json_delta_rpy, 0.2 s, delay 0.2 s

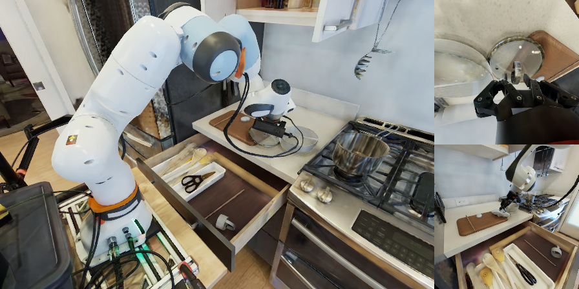R 733 21 66, 41 37 -83, -43 88 18, 50. Camera -47 -510 627, 52 62 -58, 75 -66 -3

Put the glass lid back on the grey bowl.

{"arm": {"position": {"x": -0.3, "y": 0.1, "z": -0.2}, "rotation": {"roll": -0.1, "pitch": -0.2, "yaw": 0.0}, "grip": 0.08}}
